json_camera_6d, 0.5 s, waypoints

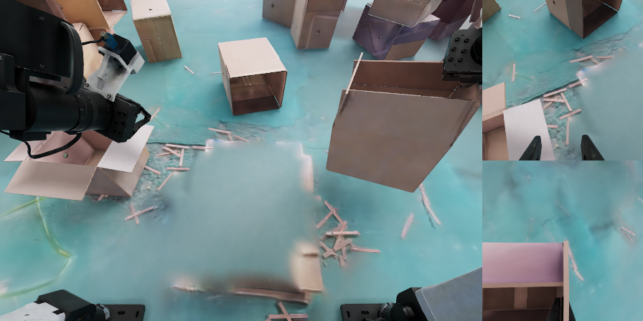R 389 -135 353, 47 17 87, 84 23 -50, 3. L -205 -92 406, 19 -17 97, 89 44 -9, 37. Camera 554, -2 -57 -82
{"right": {"position": [0.389, -0.135, 0.353], "rotation": [0.283, -0.958, 0.038, 0.837, 0.228, -0.498], "gripper": 0.003}, "left": {"position": [-0.205, -0.092, 0.406], "rotation": [0.413, -0.879, -0.239, 0.891, 0.444, -0.092], "gripper": 0.037}}

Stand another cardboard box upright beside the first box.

{"right": {"position": [0.190, -0.101, 0.364], "rotation": [0.505, -0.863, 0.002, 0.863, 0.505, 0.022], "gripper": 0.000}, "left": {"position": [-0.205, -0.092, 0.406], "rotation": [0.413, -0.879, -0.239, 0.891, 0.444, -0.092], "gripper": 0.038}}
